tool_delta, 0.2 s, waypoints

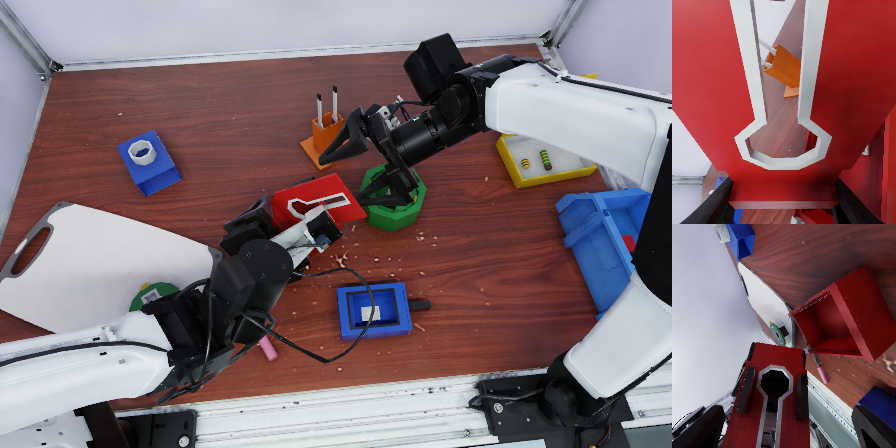R 15 470 304, -84 49 -23, 54 82 -21, 88. L -83 509 260, 13 39 91, 54 74 -40, 66. Camera 617, 0 90 44, 100 0 0

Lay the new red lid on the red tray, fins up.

R491486492506498495501 L504497500501502497490
